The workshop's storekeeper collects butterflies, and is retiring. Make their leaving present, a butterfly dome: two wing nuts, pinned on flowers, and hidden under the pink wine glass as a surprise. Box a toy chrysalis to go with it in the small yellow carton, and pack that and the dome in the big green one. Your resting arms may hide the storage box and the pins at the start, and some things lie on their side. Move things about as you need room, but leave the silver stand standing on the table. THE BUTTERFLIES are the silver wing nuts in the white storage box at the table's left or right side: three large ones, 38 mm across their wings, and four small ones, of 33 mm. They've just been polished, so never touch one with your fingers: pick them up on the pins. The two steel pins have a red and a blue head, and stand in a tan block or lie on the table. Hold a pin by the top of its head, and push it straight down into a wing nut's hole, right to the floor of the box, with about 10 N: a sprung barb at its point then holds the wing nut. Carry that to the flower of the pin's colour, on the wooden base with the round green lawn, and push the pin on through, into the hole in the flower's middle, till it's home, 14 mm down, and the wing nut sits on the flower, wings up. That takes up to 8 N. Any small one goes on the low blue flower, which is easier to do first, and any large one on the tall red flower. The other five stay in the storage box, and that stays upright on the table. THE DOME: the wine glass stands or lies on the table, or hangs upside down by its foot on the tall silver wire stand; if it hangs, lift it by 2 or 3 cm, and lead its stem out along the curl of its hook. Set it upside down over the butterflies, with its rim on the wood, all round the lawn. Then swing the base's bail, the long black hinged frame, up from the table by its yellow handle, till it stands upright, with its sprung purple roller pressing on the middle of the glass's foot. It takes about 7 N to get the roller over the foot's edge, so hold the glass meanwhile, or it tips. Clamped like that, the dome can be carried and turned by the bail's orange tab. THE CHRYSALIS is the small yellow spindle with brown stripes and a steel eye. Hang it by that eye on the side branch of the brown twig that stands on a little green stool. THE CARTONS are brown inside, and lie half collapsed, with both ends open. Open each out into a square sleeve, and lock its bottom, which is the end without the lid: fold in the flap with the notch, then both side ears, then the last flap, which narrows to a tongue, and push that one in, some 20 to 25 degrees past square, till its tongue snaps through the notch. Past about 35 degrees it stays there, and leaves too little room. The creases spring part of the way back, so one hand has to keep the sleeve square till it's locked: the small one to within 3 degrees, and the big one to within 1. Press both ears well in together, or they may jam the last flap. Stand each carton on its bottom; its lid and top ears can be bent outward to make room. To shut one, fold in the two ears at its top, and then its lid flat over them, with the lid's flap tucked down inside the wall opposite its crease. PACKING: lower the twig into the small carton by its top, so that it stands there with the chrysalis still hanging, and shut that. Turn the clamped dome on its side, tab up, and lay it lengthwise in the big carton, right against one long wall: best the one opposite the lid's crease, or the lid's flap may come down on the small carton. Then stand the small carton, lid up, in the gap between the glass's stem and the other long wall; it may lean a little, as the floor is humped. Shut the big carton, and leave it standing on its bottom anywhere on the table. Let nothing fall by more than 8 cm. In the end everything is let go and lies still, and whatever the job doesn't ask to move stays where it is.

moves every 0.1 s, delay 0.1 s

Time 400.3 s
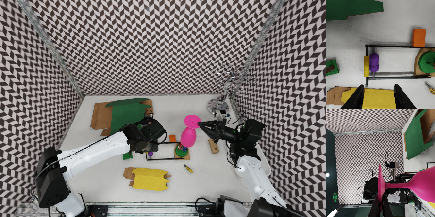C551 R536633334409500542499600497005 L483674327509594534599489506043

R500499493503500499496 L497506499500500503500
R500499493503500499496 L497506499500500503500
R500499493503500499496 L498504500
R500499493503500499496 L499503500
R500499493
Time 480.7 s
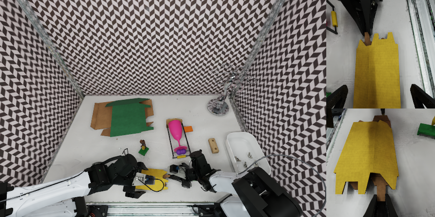C551 R506701297417555508509501600012 L478688290558581509491518402091

R499499502501500500495
R499499502501500500495
R499499502501500500504
hold
hold
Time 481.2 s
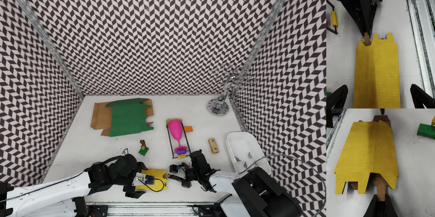C551 R505701298417555508510500600012 L478688290558581509491518402091

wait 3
R501501500 L498509503
R502502499499500499500 L496519506
R502504499498501498500 L495526507
R503506498498501497500 L497528507
R503506498498501498500 L501523505
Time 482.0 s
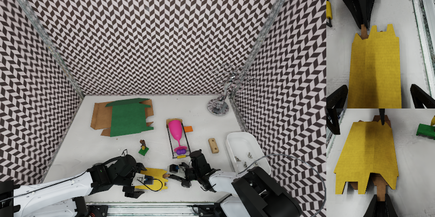C551 R505701298417555508510500600012 L475695291556582509491516402091

R503506498498501498500 L504520505
R504505497498501498500 L506511508501501498500
R504505497498501497500 L506505512
R504505497498501497500 L504502514
R504506497498501497500 L502502515
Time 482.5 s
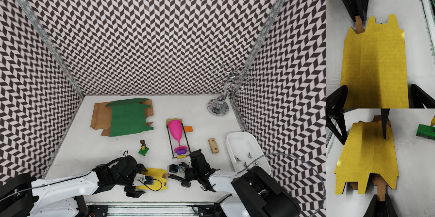C551 R505701298417555508509500600012 L477700292559580507491516402091

R504506497498501497500 L501499517
R504505497498501497500 L501497518
R504505497498501497500 L501495518
R504506495497501498500 L502492518
R504506493497500498500 L502489519
